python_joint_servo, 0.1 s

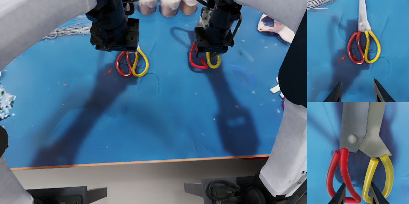R joints 9 125 99 -65 1 8, 413 -197 39, 0 0 -100, 1 -100 0, 37. L joints -30 115 102 -65 -5 -24, 380 55 126, 23 -2 -97, -10 -99 0, 47. Camera 58 0 543, 37 -5 -93, -6 -100 3
right.servo_j([0.152, 2.182, 1.731, -1.126, 0.010, 0.142])
right.gripper.move(0.037)
left.servo_j([-0.532, 2.000, 1.774, -1.139, -0.086, -0.417])
left.gripper.move(0.047)

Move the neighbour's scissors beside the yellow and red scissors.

right.servo_j([0.231, 2.191, 1.743, -1.128, 0.010, 0.179])
right.gripper.move(0.000)
